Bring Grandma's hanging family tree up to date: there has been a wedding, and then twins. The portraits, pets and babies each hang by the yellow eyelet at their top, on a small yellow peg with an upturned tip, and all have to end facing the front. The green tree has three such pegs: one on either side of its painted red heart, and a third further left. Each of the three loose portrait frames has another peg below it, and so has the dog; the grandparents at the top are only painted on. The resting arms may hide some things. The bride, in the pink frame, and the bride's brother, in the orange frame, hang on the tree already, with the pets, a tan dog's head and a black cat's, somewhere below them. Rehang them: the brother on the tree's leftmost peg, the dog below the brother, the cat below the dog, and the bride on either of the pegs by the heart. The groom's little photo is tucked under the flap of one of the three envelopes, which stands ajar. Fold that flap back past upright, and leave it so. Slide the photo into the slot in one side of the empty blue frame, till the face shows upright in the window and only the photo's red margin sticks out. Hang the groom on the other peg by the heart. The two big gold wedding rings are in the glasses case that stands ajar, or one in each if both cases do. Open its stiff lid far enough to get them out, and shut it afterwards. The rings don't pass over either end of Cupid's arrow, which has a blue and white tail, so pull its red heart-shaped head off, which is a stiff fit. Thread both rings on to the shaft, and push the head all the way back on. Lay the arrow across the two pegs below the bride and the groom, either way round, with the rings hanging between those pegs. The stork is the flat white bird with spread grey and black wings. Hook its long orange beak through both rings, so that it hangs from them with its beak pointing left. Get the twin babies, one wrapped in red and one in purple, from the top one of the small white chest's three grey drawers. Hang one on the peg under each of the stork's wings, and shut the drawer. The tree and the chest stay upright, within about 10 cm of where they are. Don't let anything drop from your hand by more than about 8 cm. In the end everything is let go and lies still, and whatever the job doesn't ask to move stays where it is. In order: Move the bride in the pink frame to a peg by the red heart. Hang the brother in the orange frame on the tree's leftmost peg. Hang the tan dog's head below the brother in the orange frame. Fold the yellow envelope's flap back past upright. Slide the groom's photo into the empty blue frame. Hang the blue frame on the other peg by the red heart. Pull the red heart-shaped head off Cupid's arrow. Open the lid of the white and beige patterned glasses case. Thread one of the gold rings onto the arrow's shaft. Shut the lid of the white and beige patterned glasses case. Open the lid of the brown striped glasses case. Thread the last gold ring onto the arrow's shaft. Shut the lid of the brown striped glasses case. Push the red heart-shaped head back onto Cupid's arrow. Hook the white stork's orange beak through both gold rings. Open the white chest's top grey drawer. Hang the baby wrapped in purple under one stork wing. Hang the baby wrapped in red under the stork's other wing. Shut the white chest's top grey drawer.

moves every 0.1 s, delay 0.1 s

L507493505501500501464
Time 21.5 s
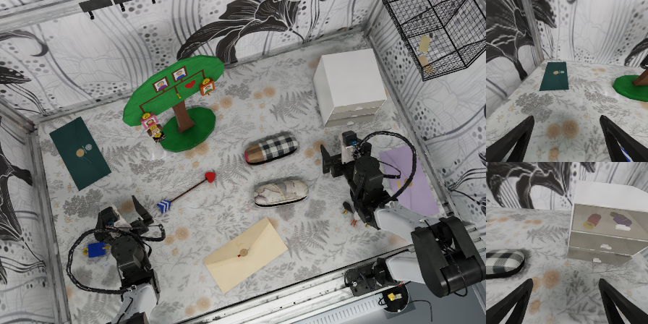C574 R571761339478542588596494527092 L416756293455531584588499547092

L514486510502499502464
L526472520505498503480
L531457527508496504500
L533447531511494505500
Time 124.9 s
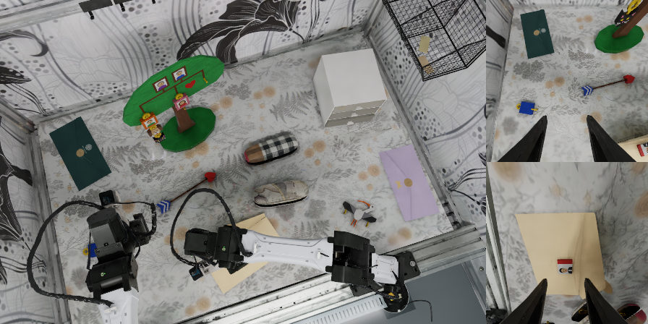C574 R496763262500600501447499585053 L430740280483583553595500530055

R504503500
R504503500
R504503500
R503503500
R503503500
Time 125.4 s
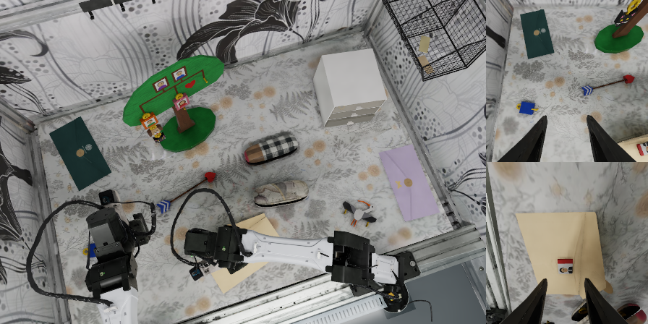C574 R496764262500600501447499585053 L429740280483584552595500530055

R502503500
R501501499
R501501499
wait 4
R502511500
R503519501
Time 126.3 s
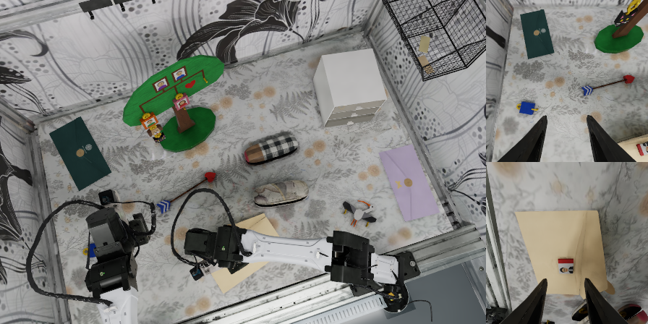C574 R496764262501600501447500585053 L429740280483584552595500530055

R502519501
R497516503
R494514503500500504500
R494514503500500504500
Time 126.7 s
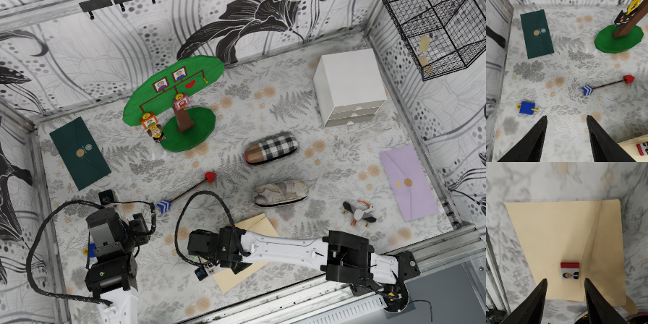C574 R499770262505600500447502585053 L429740280483584552595500530055

R495513503500500503500
R494509502501500503500
R494509502501500503500
R495509502
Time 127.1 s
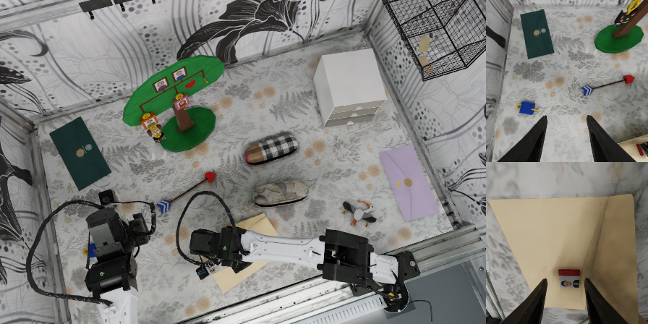C574 R499774263504600500447502585053 L429740280483584552595500530055

R495510502
R495509502
R495506502
R495503502
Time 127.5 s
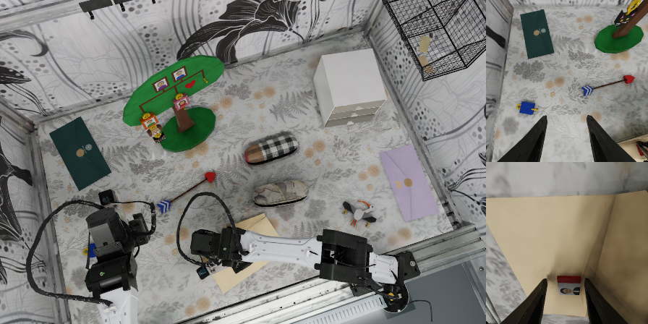C574 R499776263504600500447502585053 L429740280483584552595500530055

R495501502
R496501502
R496501501
R497501501
R497501501
R497501501
R497501501
R497501501
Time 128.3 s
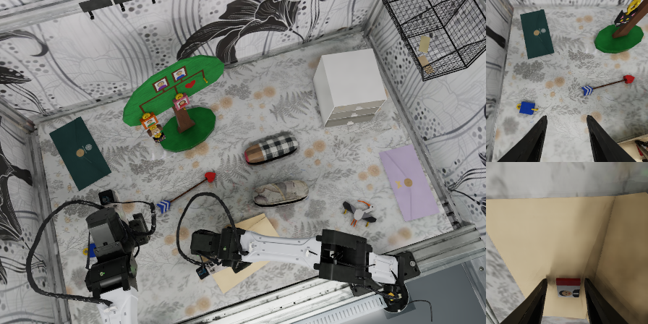C574 R499777263503600500447502585053 L429740280483584552595500530055

R497500501
R497500501
R497500501
R498500501
R498500501
R498500501
R498500501
R498500501
R498500501
R498500501
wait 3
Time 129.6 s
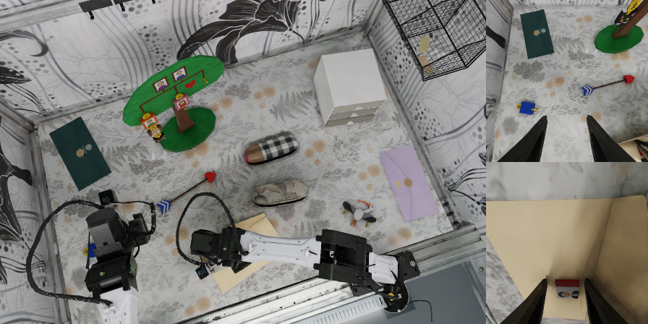C574 R498777263502600500447501585053 L429740280483584552595500530055

hold
hold
hold
hold
R500502501 L494504498497501499513
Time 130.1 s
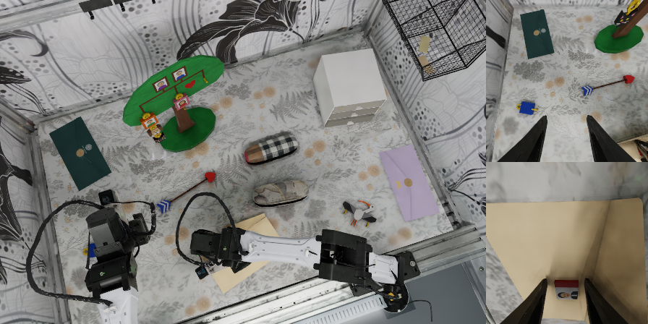C574 R498777263502600500447501585053 L429740280483584552595500530055

R500504501 L487508496494501498513
R501504501500500500460 L477515491488502496507
R501503501500500500460 L472521488484504495500
R502502499499500499466 L482517489487504496500
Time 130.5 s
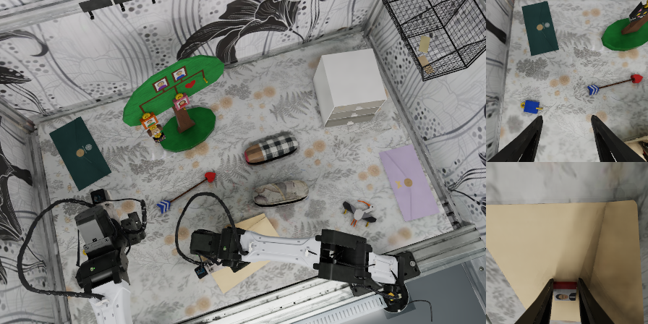C574 R497778263501600501447500585033 L423742279485587547595500532067

R503493499499499499471 L483519487485506495500
R503485499499500499471 L482519485484507495500
R503483498499500499471 L482516488486506495500
R502472499 L479520484484505495500
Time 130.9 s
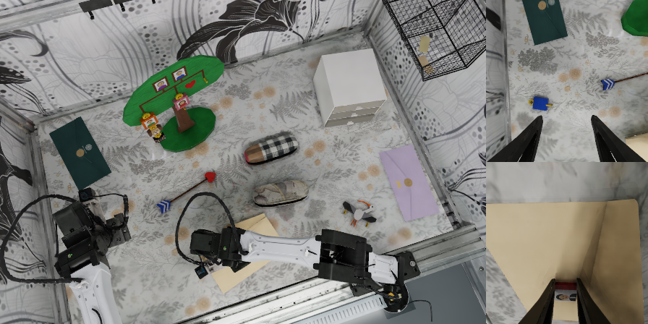C574 R498777263502600501447500585031 L414747277489593534595500530067

R500462499 L480522482482506494500
R499463499 L483518485484505494500
R501471499 L480520483483505494500
R503479499 L482520481482505494500
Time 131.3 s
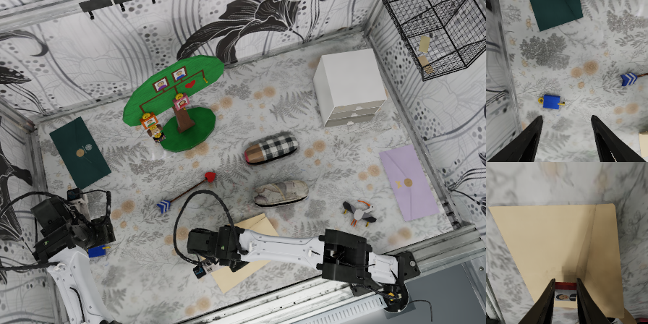C574 R497772263503600501447501585031 L406753274495598521596500527067

R502481499 L483517482484505495500
R500481499 L487519483485504496500
R498481499500500503490 L493518483487504496500
R498481499500500503490 L495516486489503496500
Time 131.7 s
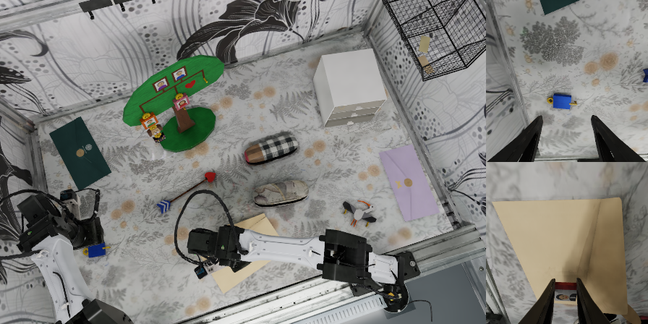C574 R499772263505600501447502585031 L398758272498600509597500524067

R497482500500500504490 L496515487490502497500
R497482500500500504490 L499511489492502497500
R497482500500500504490 L501510490493501498500
R497482500500500504490 L503510491495501498500
